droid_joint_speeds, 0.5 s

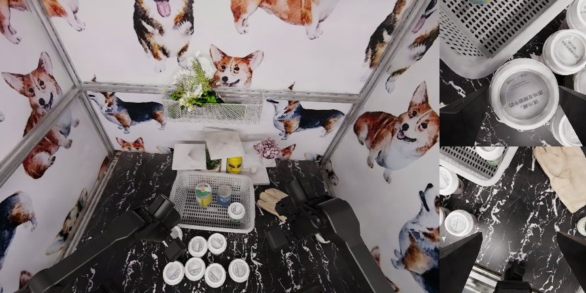R joints 21 63 76 -89 -1 -3, 171 -236 241, 23 10 -97, 41 -91 0, 82. L joints -37 66 49 -52 3 8, 194 146 128, 25 -26 -93, -72 -69 0, 70. Camera -91 -11 893, 69 -1 -72, 1 -100 3

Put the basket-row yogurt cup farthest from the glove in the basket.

[0.00, 0.00, 0.00, 0.00, 0.00, 0.00, 0.04, 0.01, 0.01, 0.21, -0.20, 0.00, 0.01, 0.22]
